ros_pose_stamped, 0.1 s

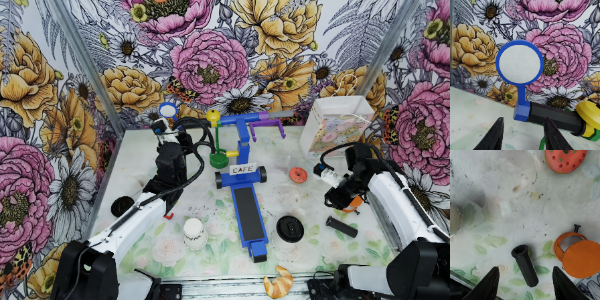R 258 -315 144, 19 8 -98, 65 -75 6, 58. L 424 215 322, 99 10 -1, 10 -93 35, 44. Camera -109 72 860, 64 -2 -77, -3 -100 0
right_pose: {position: {x: 0.2581, y: -0.3147, z: 0.1438}, orientation: {x: -0.931, y: -0.350, z: -0.104, w: 0.005}}
right_gripper: {position: 0.0578}
left_pose: {position: {x: 0.4243, y: 0.2149, z: 0.3219}, orientation: {x: 0.692, y: 0.162, z: 0.698, w: 0.088}}
left_gripper: {position: 0.0442}

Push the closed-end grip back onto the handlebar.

right_pose: {position: {x: 0.2360, y: -0.3372, z: 0.1222}, orientation: {x: -0.913, y: -0.401, z: -0.075, w: 0.006}}
right_gripper: {position: 0.0584}
left_pose: {position: {x: 0.4243, y: 0.2150, z: 0.3220}, orientation: {x: 0.693, y: 0.163, z: 0.697, w: 0.088}}
left_gripper: {position: 0.0440}
